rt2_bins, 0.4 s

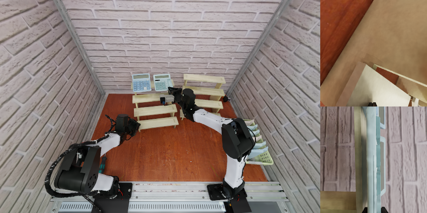R 540 -3 257, 86 51 -6, 7 0 100, 11. L 372 202 76, 66 -40 -63, 52 -36 77, 0. Camera -48 60 799, 63 0 -78, 0 -100 1

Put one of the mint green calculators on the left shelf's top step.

0 139 129 119 130 119 127 254 128 128 128 128 128 128 255
